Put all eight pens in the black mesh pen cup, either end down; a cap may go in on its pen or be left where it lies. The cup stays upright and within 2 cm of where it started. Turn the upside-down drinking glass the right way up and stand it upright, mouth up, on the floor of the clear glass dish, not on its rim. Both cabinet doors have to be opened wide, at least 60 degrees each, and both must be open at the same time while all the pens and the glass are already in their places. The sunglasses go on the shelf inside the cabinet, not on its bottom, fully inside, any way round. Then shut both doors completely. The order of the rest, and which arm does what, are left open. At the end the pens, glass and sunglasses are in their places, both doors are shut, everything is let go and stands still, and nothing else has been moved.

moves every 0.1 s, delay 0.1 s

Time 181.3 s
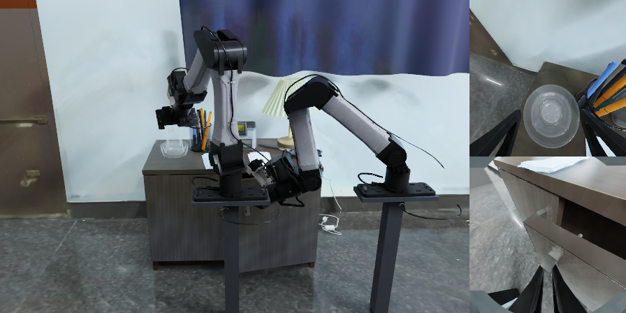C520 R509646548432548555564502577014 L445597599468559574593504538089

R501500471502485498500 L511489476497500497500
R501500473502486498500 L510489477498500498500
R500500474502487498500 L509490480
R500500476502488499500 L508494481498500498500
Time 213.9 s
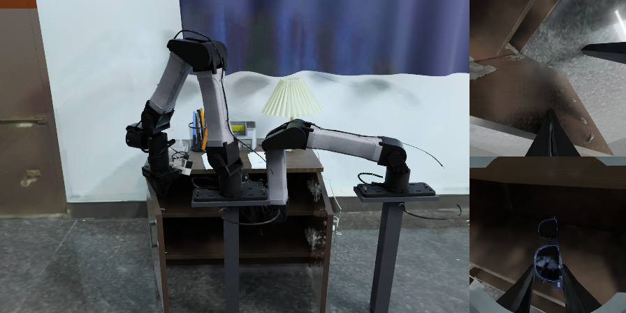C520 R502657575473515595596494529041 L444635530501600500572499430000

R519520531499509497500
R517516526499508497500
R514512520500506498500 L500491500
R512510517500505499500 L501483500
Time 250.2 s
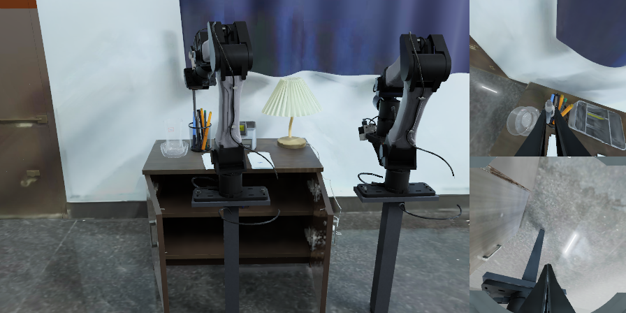C520 R614615545499600499593501537000 L463566610468552579593501537013

L487516508507487503500
L488519506505491502500
L489518505505493501500
L492519503504495501500
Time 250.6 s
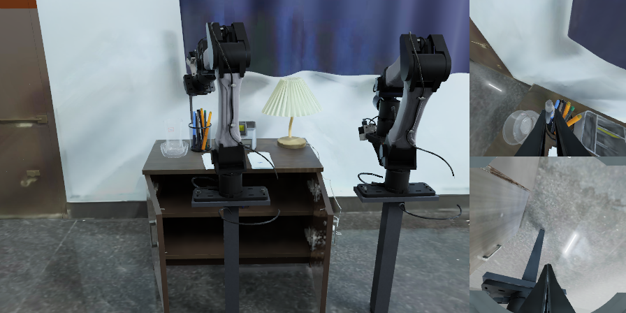C520 R614615545499600499593501537000 L461572613460548578589501545013

L492520502504496501500
L493523501503497501500
L494525501503497501500
L496526502503498501500
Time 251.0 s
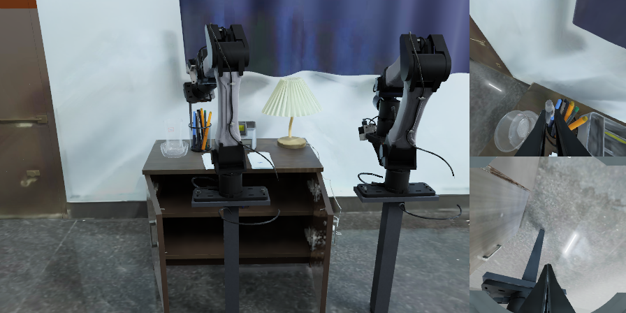C520 R614615545499600499593501537000 L460578614459547578589501546013

L496525501503498501500
L496517501503498501500
L497513501503498501500
L497511501503498501500
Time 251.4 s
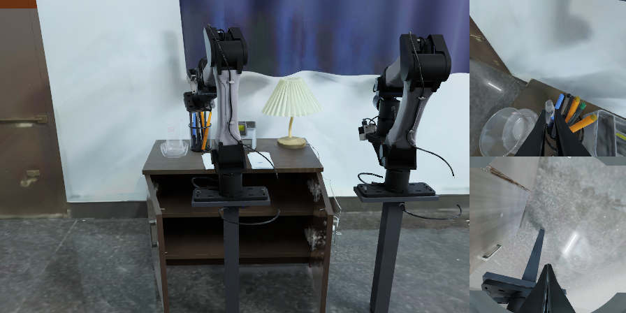C520 R614615545499600499593501537000 L460586614459547578589501546013

L497513500503498501500
L497515499
L497514499
L498512499
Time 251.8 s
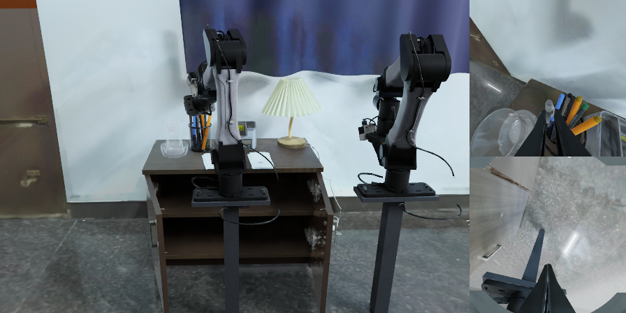C520 R614615545499600499593501537000 L460589615459546579589501546013

L498511499
L498512498
L497513498
L497511497
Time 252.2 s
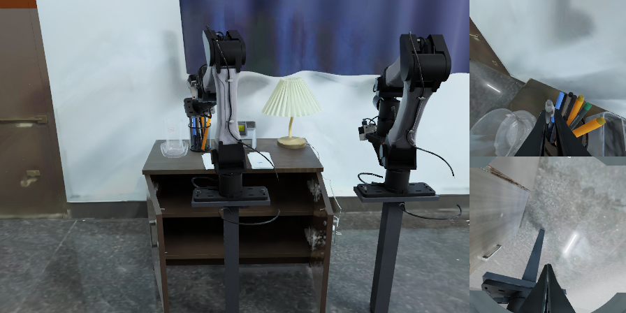C520 R614615545499600499593501537000 L460591615459545579589500546013

L497509497
L497506497
L497506497
L498506496
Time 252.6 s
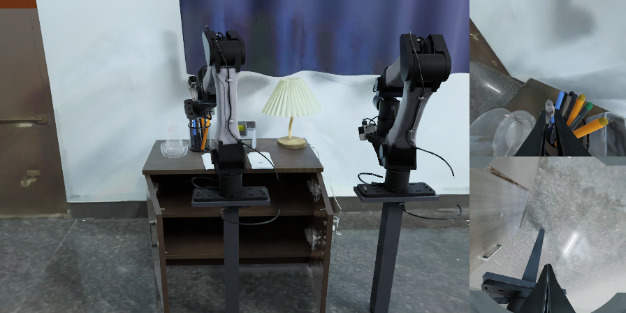C520 R614615545499600499593501537000 L460592615459545579589500546013

L498506496
L497506497
L497503498
L498501499
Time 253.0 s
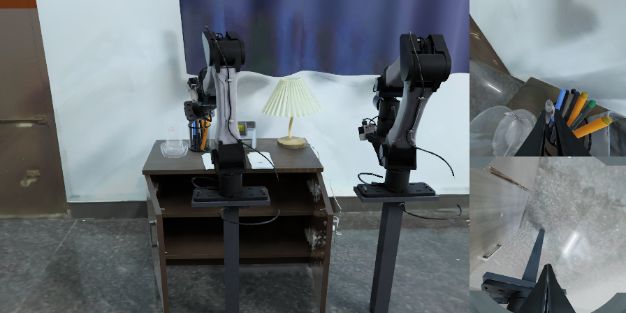C520 R614615545499600499593501537000 L459593615458545579588500547013

hold
hold
hold
hold
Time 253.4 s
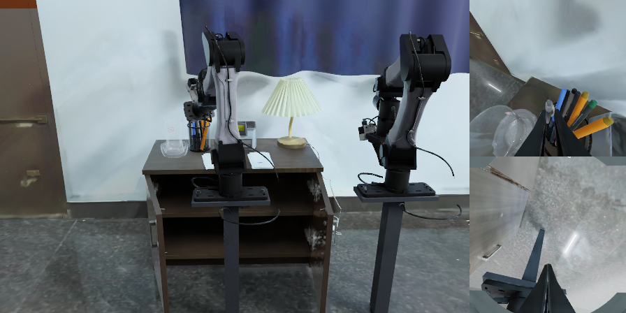C520 R614615545499600499593501537000 L459593615457545579588500548013

L500500500499500500514
L500500500499500500512
L501500500499500500506
hold
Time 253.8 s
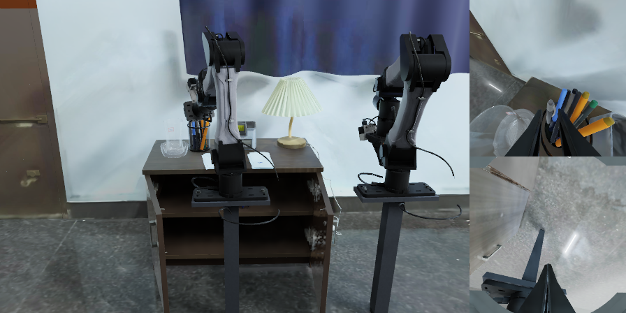C520 R614615545499600499593501537000 L459593614456544578588501548025

L502499499
L502497497
L505491490
L509485484
L514475476
L518466473
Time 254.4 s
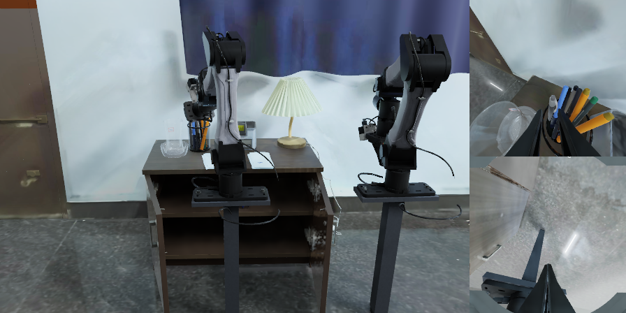C520 R614615545499600499593501537000 L459592612456545578587501549025

L512472466499502499500
L505483458496504498500
L496503454492506498492
L491515454490508497492
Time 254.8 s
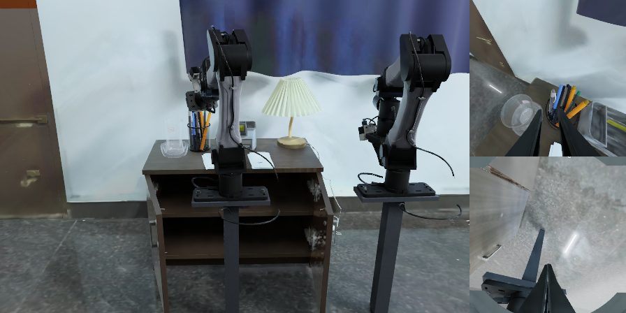C520 R614615545499600499593501537000 L461581603456542579587500549023

L491521457490511498500
L494521460491514498495
L497518462492516498500
L498514464493517498500
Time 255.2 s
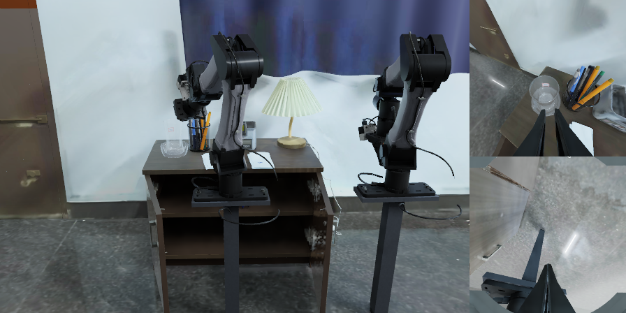C520 R614615545499600499593501537000 L453587588458550576588502548014

L505509477495516499500
L507511477495516499500
L505513474495517498500
L500515466495517498500
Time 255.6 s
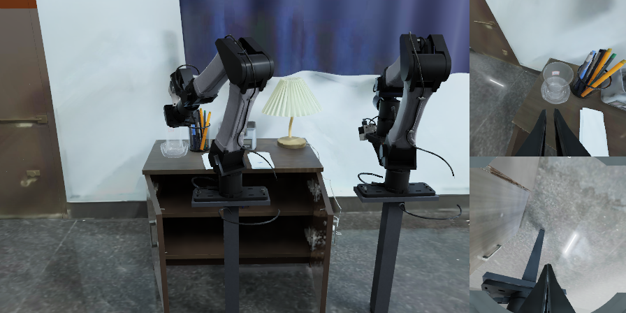C520 R614615545499600499593501537000 L448591578464555576591503541013

L504510476497514498500
R499500500 L509511478497517498494
R497499500 L509512476496518498494
R496499499 L502515467496517498500
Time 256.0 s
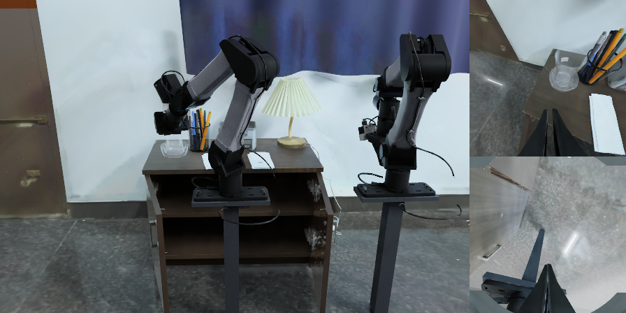C520 R614615545499600499593501537000 L443595569469558575593504536007

R496499499 L507513478497515497500
R486497496498500499500 L509514482497518496495
R476495492 L506512480497519497495
R468494489497501498500 L498512472497518497500
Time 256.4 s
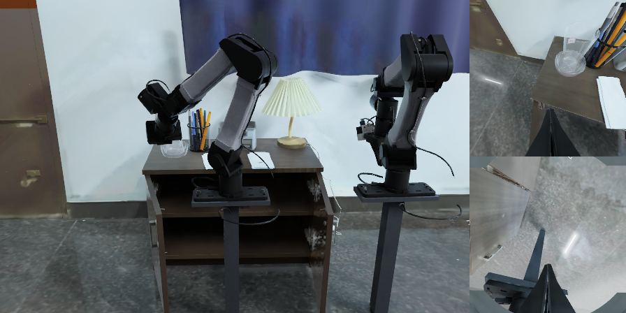C520 R611615545499600499592501539000 L440601558475564573596504529000

R480494490497504498500 L502503482500515499500
R478493488496506498500 L505503484500517499500
R472491488496507497500 L504505481500517498500
R462489486496504497500 L497509473499517496500
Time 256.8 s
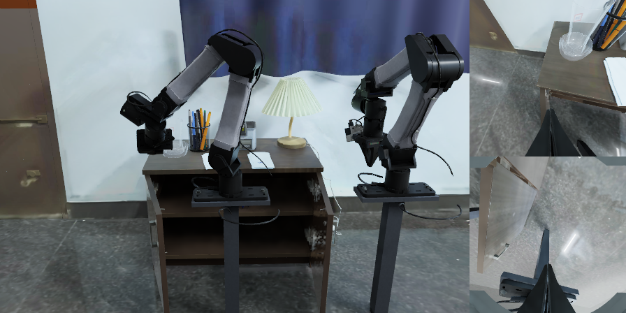C520 R602615542500600497591501541000 L436606549481568571597505522000

R474492489496506497500 L502505482501514497500
R476496487496509497500 L506505484502516497500
R473499484495509497500 L506507482502516496500
R463499481495506497500 L500511476501516495500
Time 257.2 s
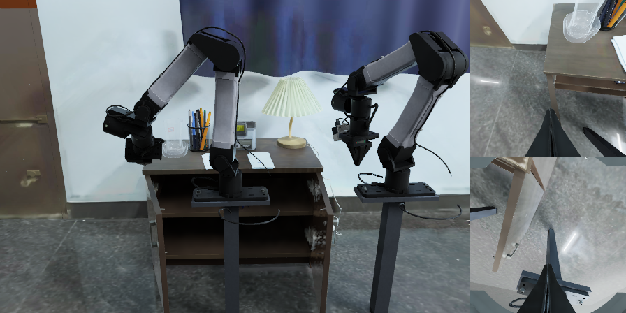C520 R591613539502600496591500542000 L431611540487572568599506513000

R466506481498506499500 L502515477500516495500
R473511484500508500500 L507515485500517495500
R478515487501508502500 L511515490500516494500
R483517488501507502500 L511512492500513494500
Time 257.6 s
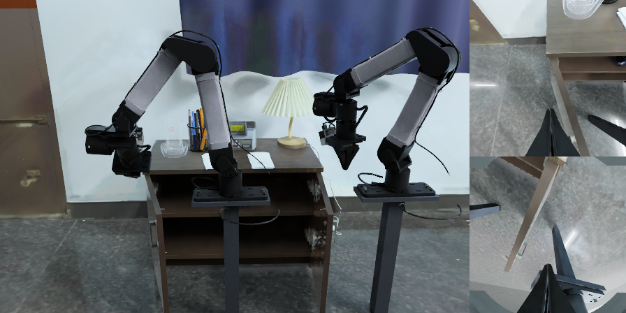C520 R581614533504600496591498542000 L426618532495575566600505501000

R487516490500506501500 L511508493500510494500
R490515493501505502500 L512504496501508494500
R493515495501504502500 L513502499501507493500
R496514495501503502500 L513501501502506492500
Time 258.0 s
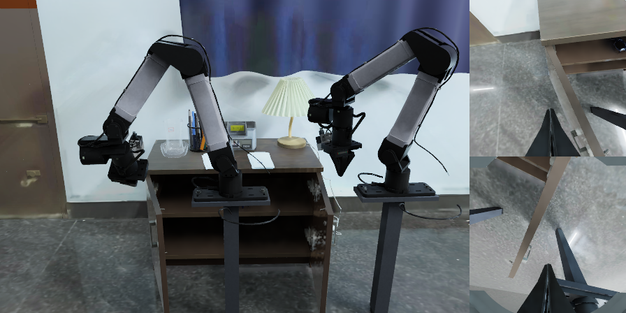C520 R578618531503600497592498539000 L425623529500578563600506492000

R496513496 L513500502502505492500
R496512497 L514500502503504492500
R496512497501501502500 L514500502503504492500
R497511496 L514499503503503492500
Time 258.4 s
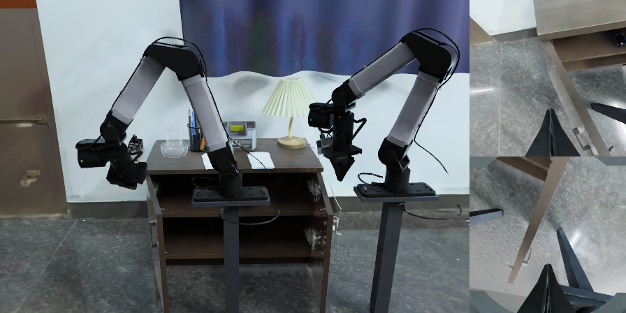C520 R578621530501600499593499538000 L425625528503579561599506488000

R497508497 L513497503503502492500
R497505498 L513495504504502492500
R498504499 L513494504504502492500
R499504498 L513494504504501492500
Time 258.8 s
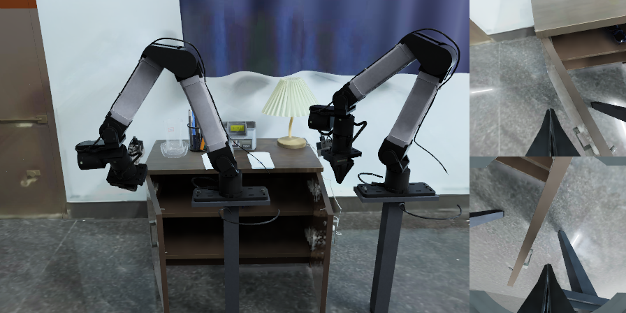C520 R577623529500600500593500537000 L425626527503580560599506487000

R500504498 L514494504504501492500
R500504498 L514495504504501492500
R501504498 L513495504504500492500
R500503498 L511496504504500494500
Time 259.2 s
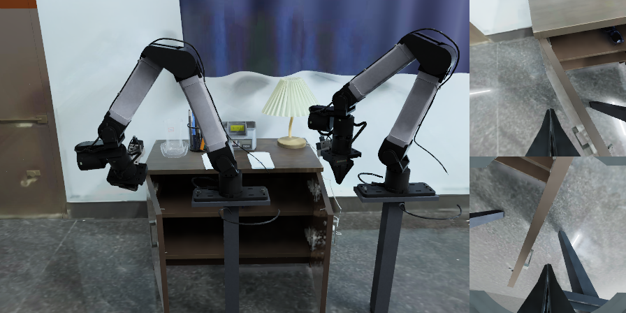C520 R577623529500600500593500537000 L426625527506579561599503486000

L509496504503500495500
L506497503502500497500
L503499502
hold
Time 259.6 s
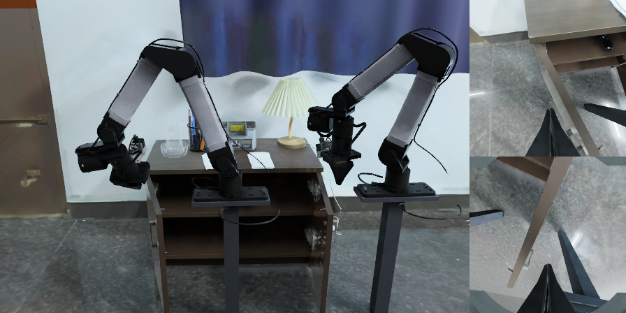C520 R577624529500600499593500537000 L428624528510577563599499486000

hold
hold
R501508500 L499509500
R501516500 L499517500
R500527500 L499528500
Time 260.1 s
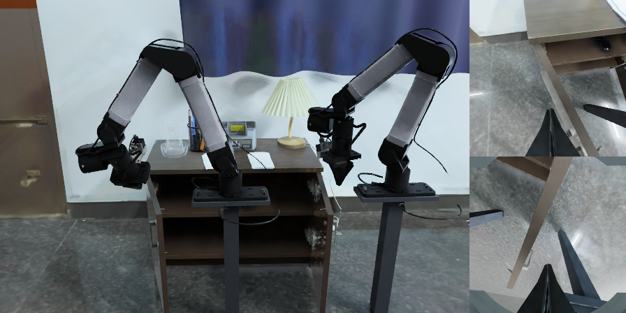C520 R577625528501600499593500537000 L429625528511577563599497486000

R498533502 L497536500
R488524504504500504500 L503530501499500503500
R479514506506500506500 L509521502499500504500
R462503508511500509500 L521510506499500504500
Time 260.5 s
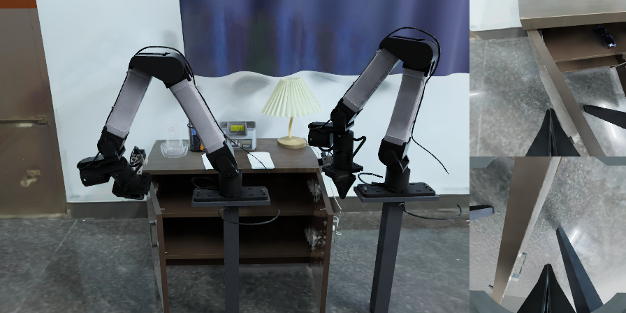C520 R579635526504600497593497538000 L430634528513576563599495486000

R455500508514501508500 L530505508499499504500
R449498513517502508500 L534499514499499505500
R444495521519504510500 L538496520499500504500
R453493522515505510500 L527496516
